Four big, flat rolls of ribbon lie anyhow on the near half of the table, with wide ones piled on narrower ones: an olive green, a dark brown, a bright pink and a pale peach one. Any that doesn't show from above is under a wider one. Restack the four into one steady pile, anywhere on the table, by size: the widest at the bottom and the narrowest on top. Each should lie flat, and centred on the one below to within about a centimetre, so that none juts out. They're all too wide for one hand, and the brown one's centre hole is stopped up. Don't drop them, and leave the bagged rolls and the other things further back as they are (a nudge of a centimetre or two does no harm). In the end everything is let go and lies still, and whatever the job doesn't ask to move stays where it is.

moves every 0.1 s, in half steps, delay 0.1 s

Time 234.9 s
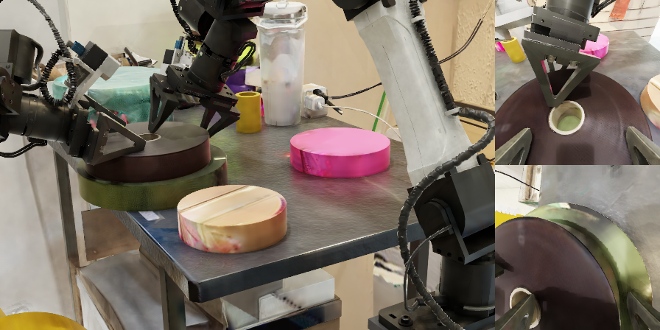C519 R470573502452587509574535557084 L456566484584533542543505410094

R550382560526522502500 L464460486503488504500
R560376566526526502500 L464462483502486505500
R561376564526528502500 L464460486504486505500
R566398564523530499500 L464454488504486505500
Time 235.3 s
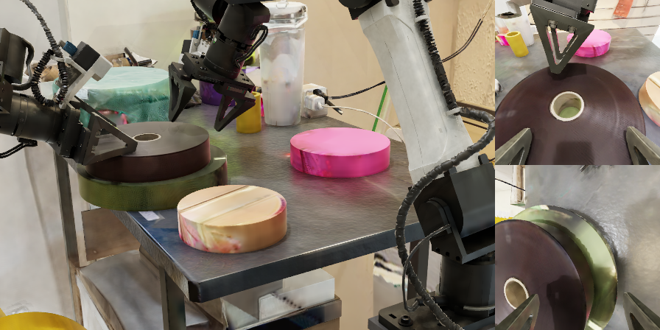C519 R479568507457589511580533550080 L453567482582536545547503412094

R563418560520530497500 L464452490504484505500
R562430562519530494500 L464454488503484504500
R564438567517532493500 L464456488503484504500
R573442572518536491500 L462458487501482503500
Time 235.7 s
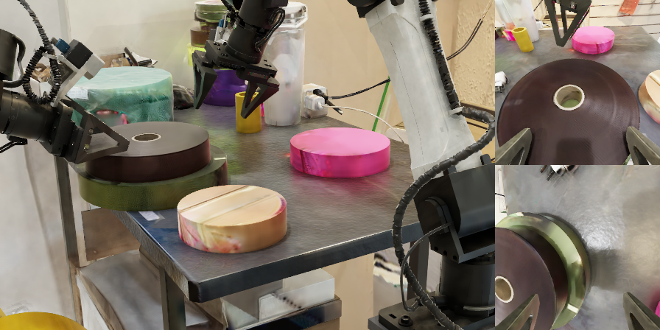C519 R487566510462592513586529542080 L450566481580538547550503414094

R580448576516540490500 L458460485500480504500
R586458577515542488500 L457460482500480504500
R583464575515540488500 L459460483500480504500
R577466572515538488500 L460460486503482504500
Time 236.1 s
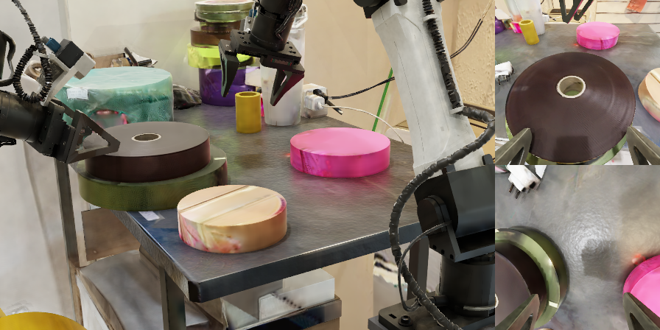C519 R501563517472594518594523526080 L446565478575541552556501417094

R572466569515536488500 L462464487503482504500
R570464568517536489500 L463468485501482503500
R579468569515538488500 L463472485501482503500
R589472571516542486500 L464476483501480503500
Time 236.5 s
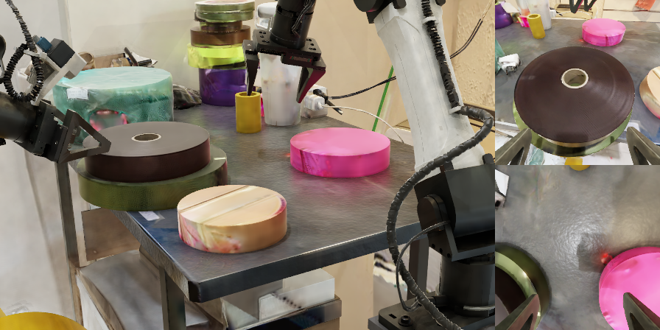C519 R510564523480596519598518513080 L443566476572543555561500421094

R594476574515544485500 L463476485502480505500
R597482573516544483500 L472482488502478505500
R595484572514542482500 L478484491504478505500
R594486570515542481500 L484488492503480504500
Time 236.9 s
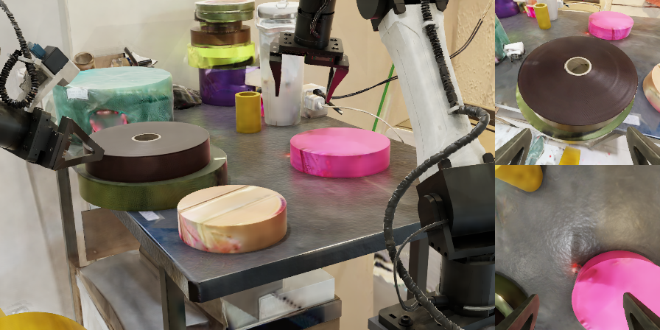C519 R523567529489598519599512495080 L440569474566546559567499426094

R594490570516540482500 L490490493503480504500
R596496566516540482500 L493488496503480504500
R594498565516540482500 L500488496503482504500
R586506565518536482500 L505490496503486504500
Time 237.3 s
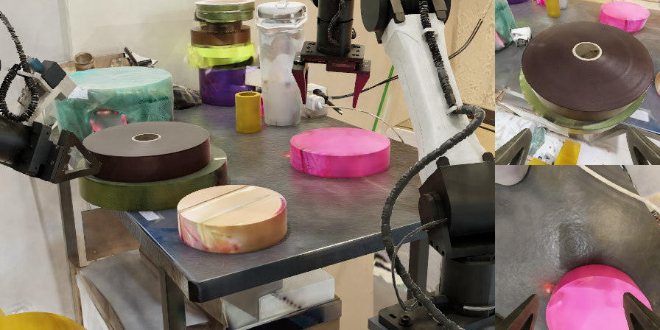C519 R534571535498598518598506481080 L439573473561549562572498431094

R572510560519530485500 L503494495503488504500
R559508556521526486500 L500498496501488503500
R545500553522522489500 L497498494501490503500
R531502544519516490500 L502492496501492503500
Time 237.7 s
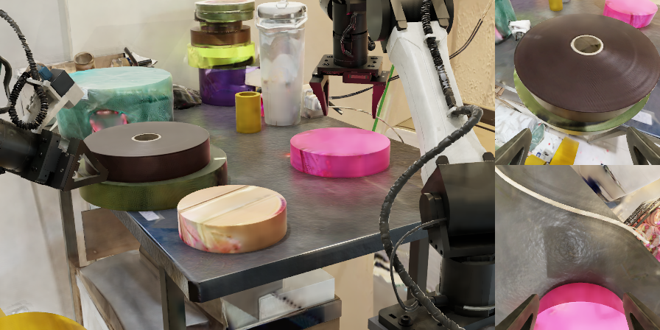C519 R542577537504599515596500471080 L441576473558550564575497433094

R522502536515514492500 L505488496
R518502530513512493500 L507488495502496501500
R516500531514510494500 L507488495
R516498526513510493500 L506488497
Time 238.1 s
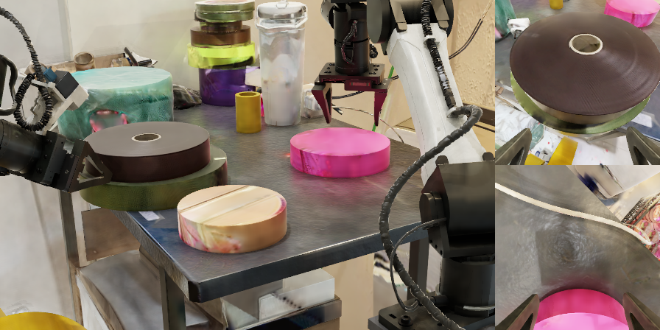C519 R543581536505599512595499469080 L442576473558551564575497434094

R513496527514510494500 L504488497504498500500
R512492529513508496500 L505488498
R510494528513508496500 L505490498
R508490531515508497500 L505492496
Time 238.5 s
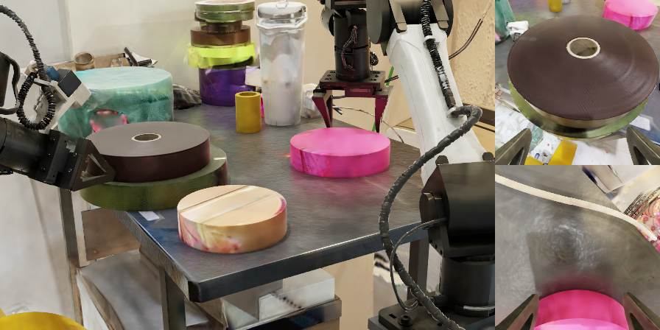C519 R543583535506599509595498468080 L443575473558550564575498434094

R509488534518508496500 L502494496
R509488534518508496500 L500494496
R508486536518508496500 L497496496
R509480539520508497500 L497496496
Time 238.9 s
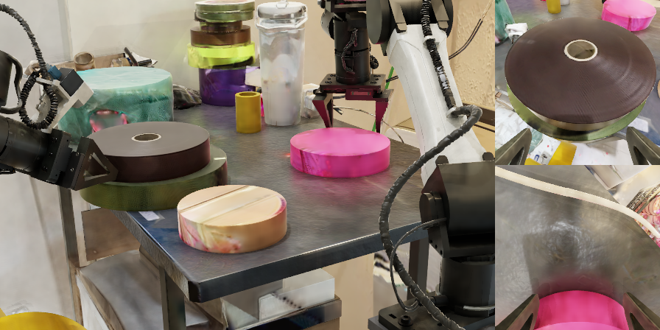C519 R543584534506600507595497468080 L444575473558550564575498434094

R509478539520508497500 L497496496
R507478538520506497500 L497494496
R508480531516504495500 L499490497
R508480524513504496500 L498486499
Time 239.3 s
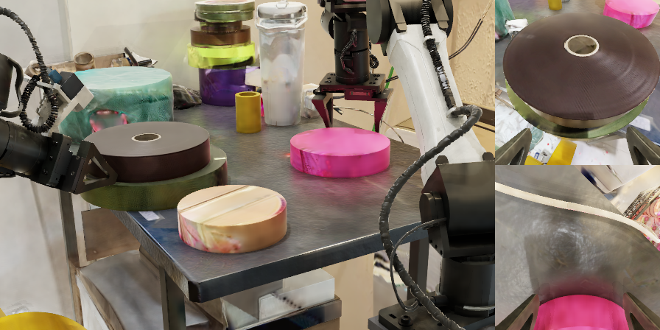C519 R544584536506599511594498466080 L443577473557551565576498435094

R507482517510502498500 L500486500
R503486511505500498500 L500482500
R502488505 L500484500
R504492502 L500488500
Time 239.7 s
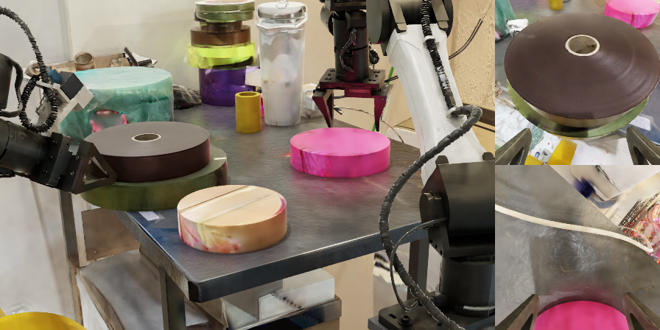C519 R544582539508598516594499465080 L443575473557550565576498435094

R503502495 L500496500
R502506492
R502506492 L501504498
R502506492 L501504498
R501506494 L501504498
R501506494
R501506494
R501506494
R499506493
R499506493
R499506493
R498506495
R498506495
R500504496
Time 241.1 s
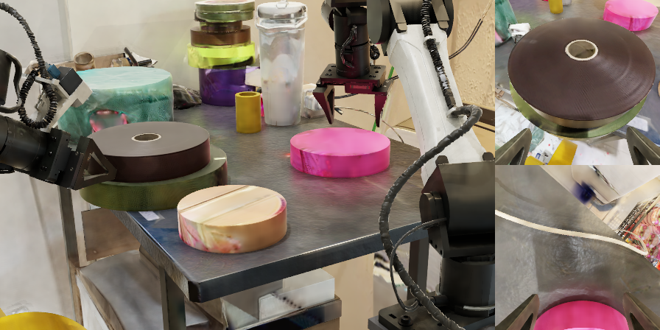C519 R545581540508598517593499464080 L443575472557550565576498435094

R499504497
R499504497
hold
hold
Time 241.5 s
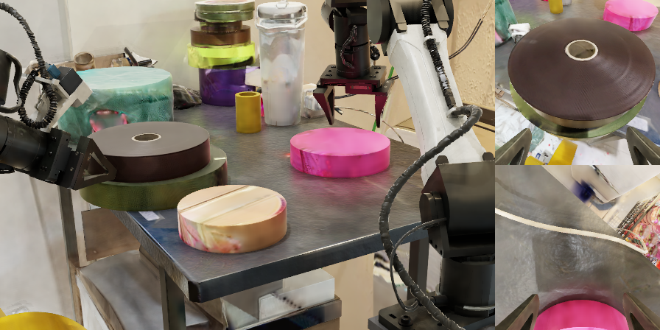C519 R545582539508598515594498465080 L443575472557550565576499435094

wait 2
L510500507497500501500
L519500512
L518500514
L516498522
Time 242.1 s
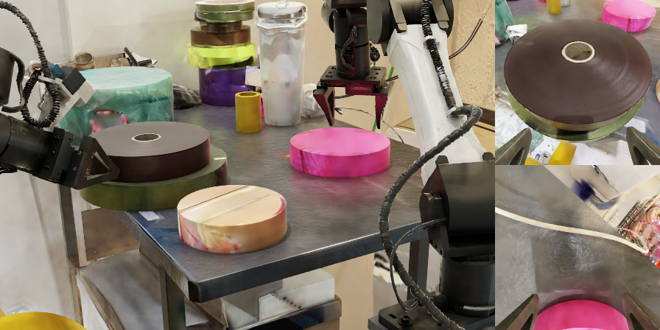C519 R545582539508599515594498465080 L446573473558549565575499434094

L508506524495496502500
L503516524493496501500
L504526522493496501500
L507538522490496502500
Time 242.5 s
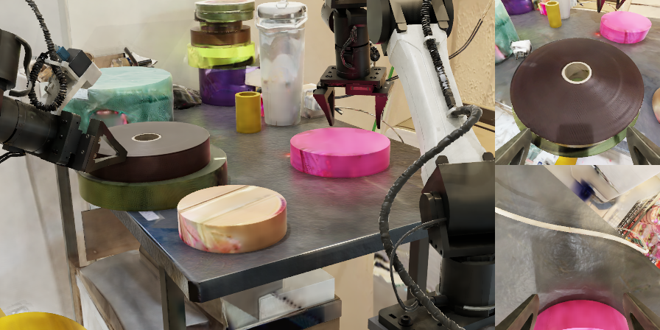C519 R545582539508599515594498465080 L447568475558546567575501434094

L507542522489496503500
L505544521489498503500
L498546517487498502500
L495550513487498502500
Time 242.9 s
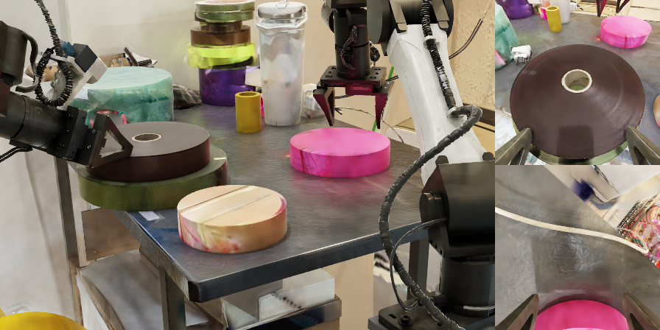C519 R545582539508599515594498465080 L449567477559545567575501434094

L494552511485498503500
L494552511487498504500
L494548511487498502500
L494550508487498502500
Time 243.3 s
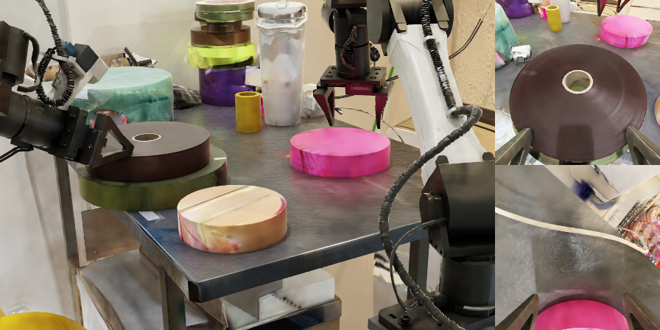C519 R545582539508599515594498465080 L449568477558546567575501434094

L494548508487498502500
L493548505487498502500
L493546501487498504500
L494546495488498505500
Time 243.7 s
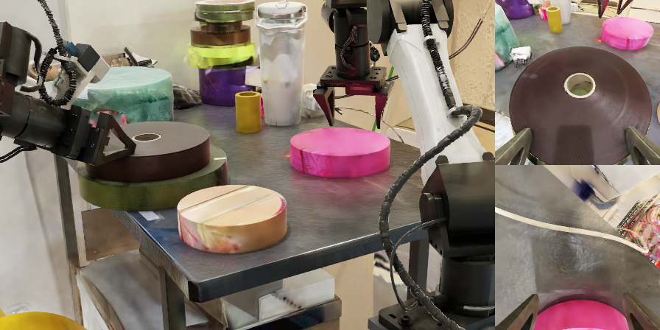C519 R545582539508599515594498465080 L450568479559545567575500434094

L495546493488500505500
L494544490488498505500
L492544489488498505500
L494544490488500505500
L495500493500512500500
L496456495511524497500
L485460485508538497500
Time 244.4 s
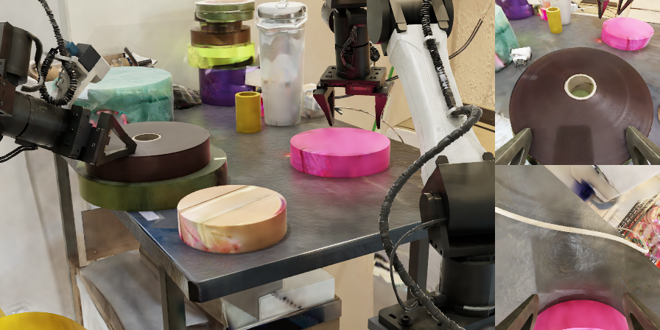C519 R545582539508599515594498465080 L450568480560545566574500433094

L475466478503550499500
L466472478503550499500
L466478478504550497500
L482492484509536496500
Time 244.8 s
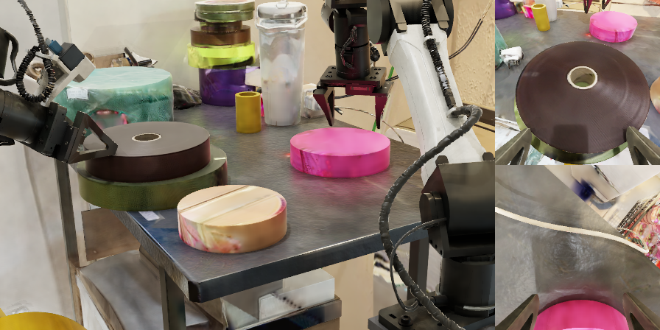C519 R545582539508599515594498465080 L444568480569547554562499422094

L497496492513522496500
L508490497518512496500
L510484498515508497500
L511482501513506496500
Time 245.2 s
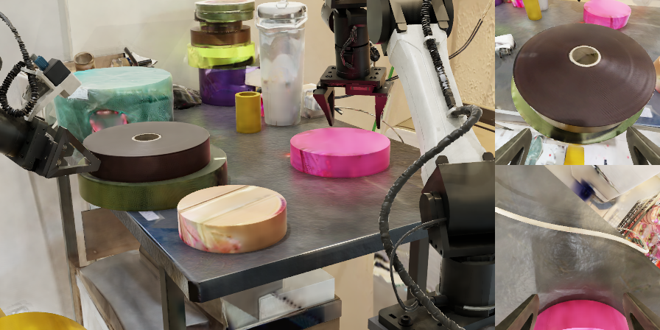C519 R545582539508599515594498465080 L440574479573549548557496418094

L512480502513504498500
L512484502511504497500
L512486502510502498500
L514486503510502498500
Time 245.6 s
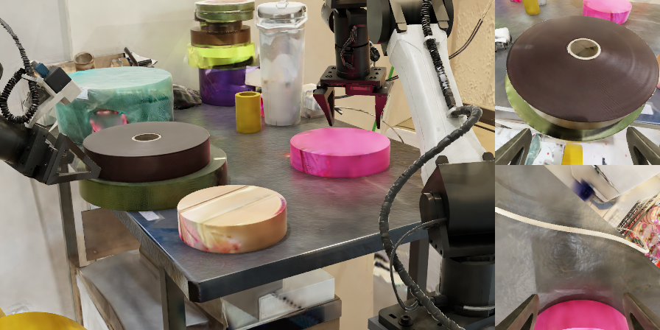C519 R545582539508599515594498465080 L440576478572550547557495418094

L514488503507502499500
L514484503510502498500
L512478504510502498500
L512472504511502497500
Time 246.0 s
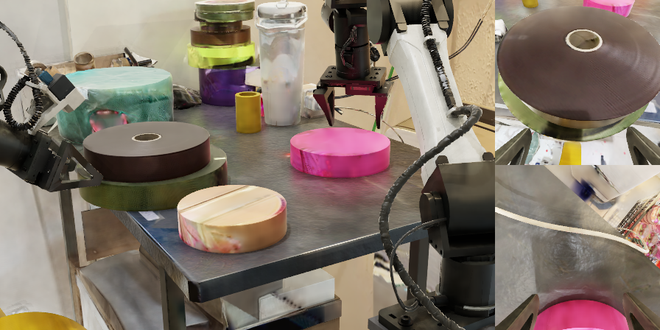C519 R545582539508599515594498465080 L440579478572552547558494419094

L511468506511502497500
L512468504512504495500
L512468504512504495500
L512468504512504495500
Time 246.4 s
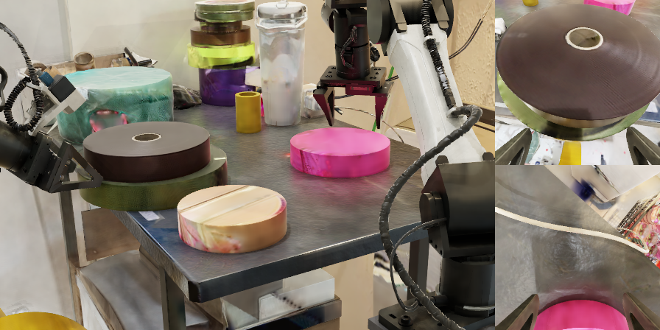C519 R545582539508599515594498465080 L440579478571552547558495419094

L510470503509502496500
L508472502509502496500
L507474499506502497500
L505474498505504498500
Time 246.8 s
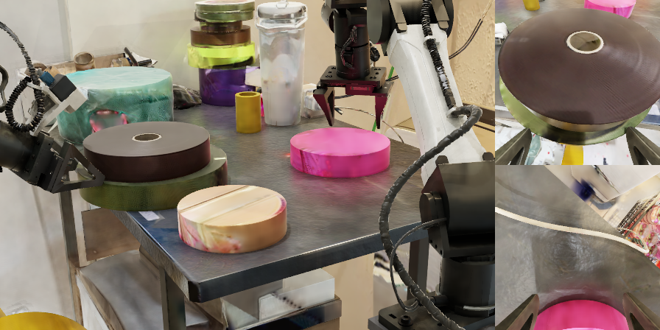C519 R545582539508599515594498465080 L440579478572550548558496419094

L505474498
L505476498
L495462502510506494500
L484448505517508489500
L487450507517508489500
L492456507514504491500
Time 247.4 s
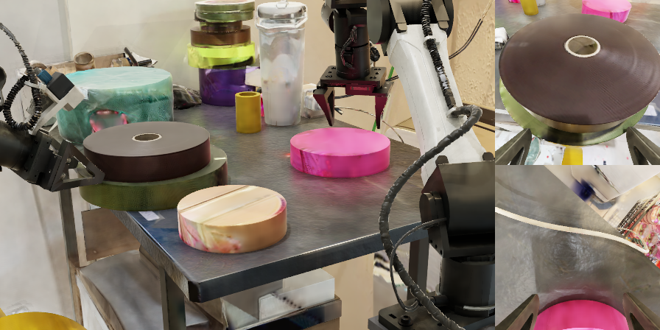C519 R545582539508599515594498465080 L442576478575546547555496416094

L502470510508498497500
L505478512504494500500
L498482512504492502500
L500482513503490504500
